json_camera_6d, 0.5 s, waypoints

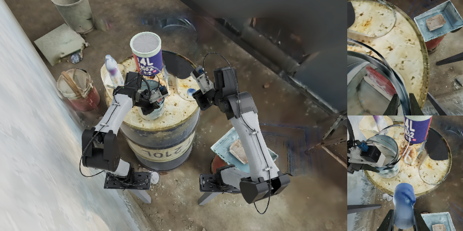R 92 -84 808, -46 -18 87, 78 -54 30, 25. L -78 -47 971, 53 14 83, 38 84 -39, 16. Camera 1861, 0 -47 -88
{"right": {"position": [0.092, -0.084, 0.808], "rotation": [-0.419, -0.819, -0.392, 0.784, -0.544, 0.300], "gripper": 0.025}, "left": {"position": [-0.078, -0.047, 0.971], "rotation": [0.759, -0.519, -0.393, 0.377, 0.842, -0.385], "gripper": 0.016}}

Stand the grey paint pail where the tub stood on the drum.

{"right": {"position": [0.092, -0.084, 0.808], "rotation": [-0.419, -0.819, -0.392, 0.784, -0.544, 0.300], "gripper": 0.000}, "left": {"position": [-0.075, -0.036, 0.982], "rotation": [0.749, -0.539, -0.385, 0.366, 0.821, -0.439], "gripper": 0.000}}
